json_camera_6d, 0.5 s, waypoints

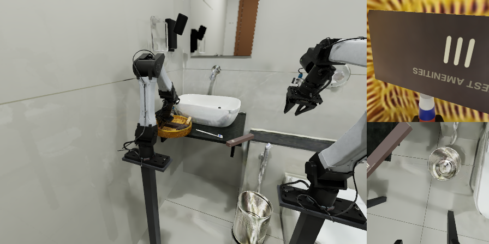R 426 -41 645, -6 68 73, 96 24 -14, 39. L -139 28 1013, -33 77 54, 84 51 -20, 14. Camera 429, 0 -93 -38
{"right": {"position": [0.426, -0.041, 0.645], "rotation": [0.266, -0.698, 0.665, 0.962, 0.237, -0.136], "gripper": 0.039}, "left": {"position": [-0.139, 0.028, 1.013], "rotation": [0.430, -0.389, 0.814, 0.839, 0.505, -0.202], "gripper": 0.014}}

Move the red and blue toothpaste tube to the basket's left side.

{"right": {"position": [0.426, -0.041, 0.645], "rotation": [0.265, -0.699, 0.664, 0.962, 0.237, -0.136], "gripper": 0.040}, "left": {"position": [-0.142, 0.025, 1.015], "rotation": [0.416, -0.407, 0.813, 0.838, 0.519, -0.170], "gripper": 0.012}}
